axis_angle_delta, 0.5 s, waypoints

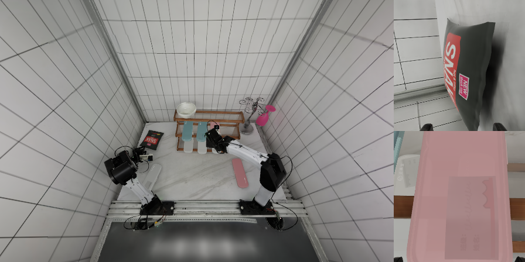R 389 -72 172, 68 -6 -73, -5 -100 4, 87. L 391 476 61, 91 -22 -35, -35 7 -94, 46. Camera -127 61 889, 65 0 -76, 0 -100 0

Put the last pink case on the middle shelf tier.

right position: -6.9 -1.2 3.4; rotation: 0.72 -0.64 -0.27 4.7; gripper: 8.7
left position: 0.0 0.1 0.0; rotation: 0.74 -0.61 0.28 0.3; gripper: 4.6
